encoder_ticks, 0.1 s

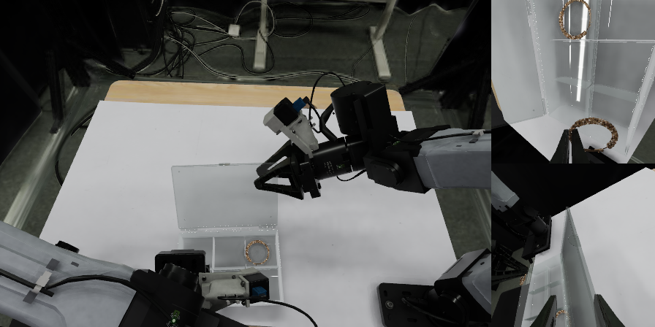R joints 38 82 31 12 -52 -3, 173 -7 132, -11 92 -39, 89 -9 -45, 37. L joints -106 88 52 -66 -31 -24, 26 95 87, 54 3 -84, -84 -7 -54, 5. Camera -85 -3 579, 53 5 -84, 6 -100 -2
2480,2978,2405,2180,1456,2012,37,838,3051,2641,1296,1699,1770,5

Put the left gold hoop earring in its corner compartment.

2480,2978,2405,2180,1456,2012,37,833,3093,2607,1344,1705,1759,0
